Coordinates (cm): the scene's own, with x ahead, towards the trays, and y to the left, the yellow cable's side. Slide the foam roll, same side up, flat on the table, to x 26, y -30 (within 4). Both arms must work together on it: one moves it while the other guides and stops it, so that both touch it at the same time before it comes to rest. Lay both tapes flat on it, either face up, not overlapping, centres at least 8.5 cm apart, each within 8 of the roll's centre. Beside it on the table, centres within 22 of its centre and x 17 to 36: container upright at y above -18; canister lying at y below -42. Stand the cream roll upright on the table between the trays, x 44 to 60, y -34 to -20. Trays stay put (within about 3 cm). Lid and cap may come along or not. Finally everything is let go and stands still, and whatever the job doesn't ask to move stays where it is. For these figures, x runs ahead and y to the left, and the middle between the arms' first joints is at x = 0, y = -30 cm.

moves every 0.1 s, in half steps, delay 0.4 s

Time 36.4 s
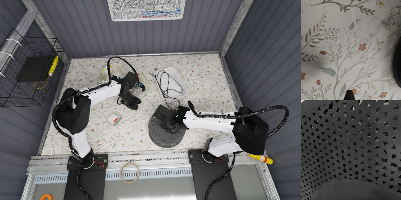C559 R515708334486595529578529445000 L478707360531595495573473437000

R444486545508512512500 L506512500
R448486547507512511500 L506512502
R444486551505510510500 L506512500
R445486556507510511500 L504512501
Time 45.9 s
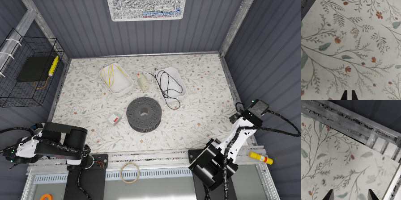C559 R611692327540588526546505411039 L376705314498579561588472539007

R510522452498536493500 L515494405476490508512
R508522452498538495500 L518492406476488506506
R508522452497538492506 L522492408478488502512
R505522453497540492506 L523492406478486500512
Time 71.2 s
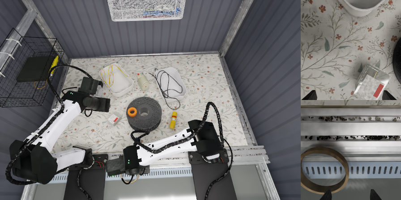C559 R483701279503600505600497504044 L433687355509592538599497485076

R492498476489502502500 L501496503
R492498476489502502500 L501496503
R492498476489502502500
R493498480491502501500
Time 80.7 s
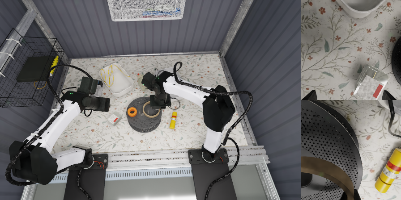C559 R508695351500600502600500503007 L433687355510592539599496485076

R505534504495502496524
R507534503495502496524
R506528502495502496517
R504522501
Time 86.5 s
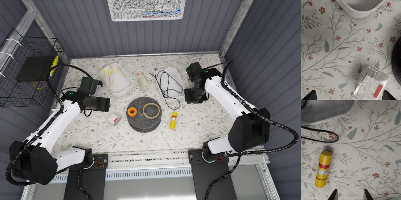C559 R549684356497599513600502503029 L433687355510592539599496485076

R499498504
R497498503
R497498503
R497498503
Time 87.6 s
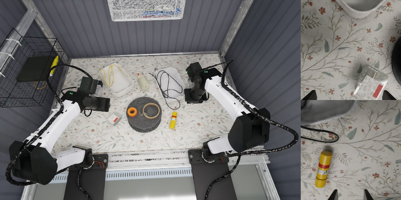C559 R549684356497599513600502503029 L433687355510592539599496485076

done
